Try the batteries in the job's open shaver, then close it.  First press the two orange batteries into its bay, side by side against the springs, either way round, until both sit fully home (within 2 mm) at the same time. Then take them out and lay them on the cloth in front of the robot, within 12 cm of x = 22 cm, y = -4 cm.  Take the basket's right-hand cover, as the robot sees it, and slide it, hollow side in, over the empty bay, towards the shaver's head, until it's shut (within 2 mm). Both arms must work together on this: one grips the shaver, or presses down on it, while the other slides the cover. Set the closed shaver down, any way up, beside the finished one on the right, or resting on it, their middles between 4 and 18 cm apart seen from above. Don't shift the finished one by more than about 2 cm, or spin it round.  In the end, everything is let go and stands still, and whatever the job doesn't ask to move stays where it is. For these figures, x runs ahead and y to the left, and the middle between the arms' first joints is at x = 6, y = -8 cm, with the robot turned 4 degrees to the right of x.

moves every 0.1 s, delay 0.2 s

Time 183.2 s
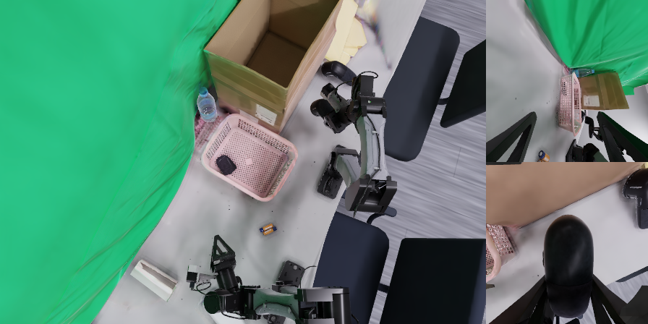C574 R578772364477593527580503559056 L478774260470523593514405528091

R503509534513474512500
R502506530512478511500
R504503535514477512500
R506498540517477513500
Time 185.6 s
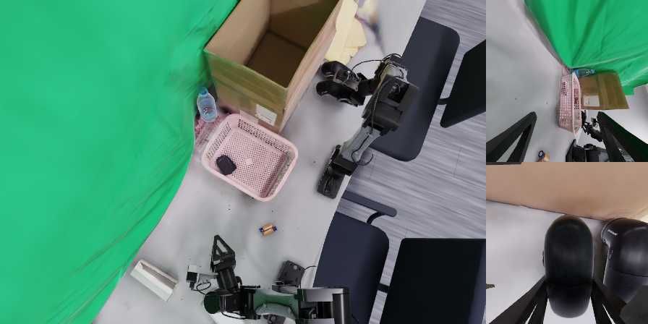C574 R593792397444580523534497594056 L478774260470522593514405527091

R490498490498500509500
R491498493498500507500
R493497494498500505500
R495498495498500503500
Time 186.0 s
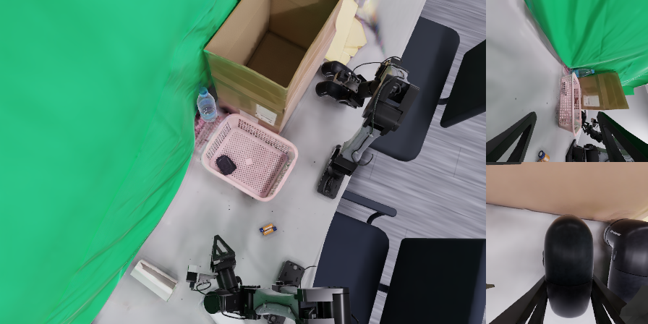C574 R592792396441577523535499594056 L478774260470522593514405527091

R497499496
R499499498
hold
hold
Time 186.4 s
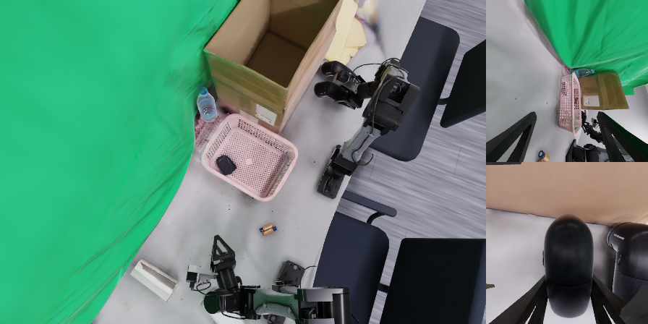C574 R590792395438575522535501594056 L478774260470522593514405527091

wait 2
R501503500
R501506500
R501507500
R502509502
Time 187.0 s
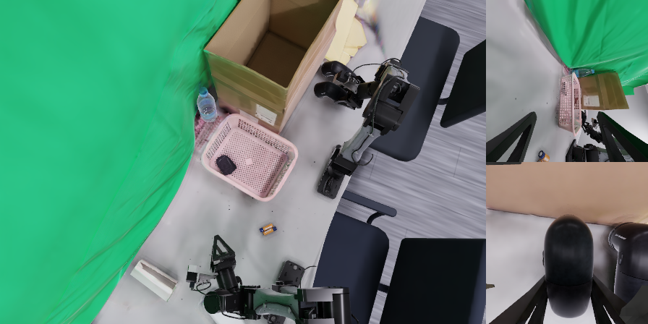C574 R590792394437575521535502594056 L478774260470522593514405527091

R503510504
R504510505
R504511505503500498500
R504512506503500498500
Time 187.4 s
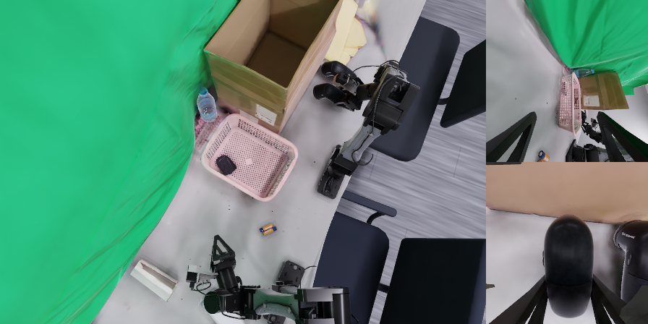C574 R589794393436575520535505594056 L478774260470522593514405527091

R504511506503500498500
R505511507503500498500
R505511507504500498500
R505511507503500498500
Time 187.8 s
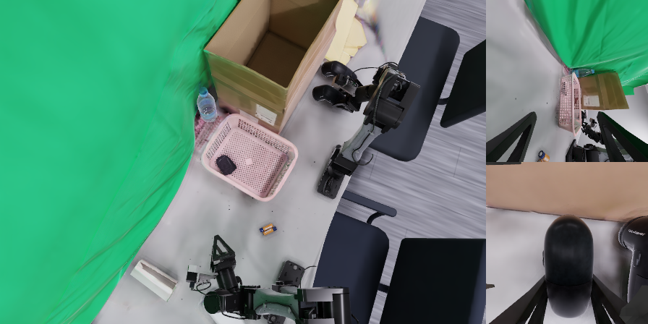C574 R589796393436574519535505594056 L478774260470522593514405527091

R500500500500500500500
hold
hold
hold
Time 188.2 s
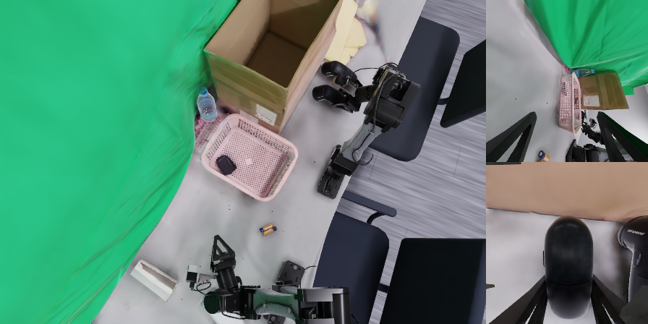C574 R589796393435574520535505593056 L478774260470522593514405527091

R501500500500500500518
R501500500500500500518
R501500500500500499512
hold
hold
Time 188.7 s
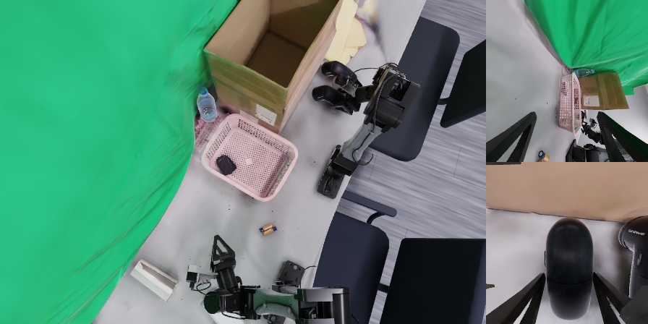C574 R589796393435573520535506593073 L478774260470522593514405527091

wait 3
R504494500
R508487499
R511481498
R514475499
R513470500502499498500
R511467499
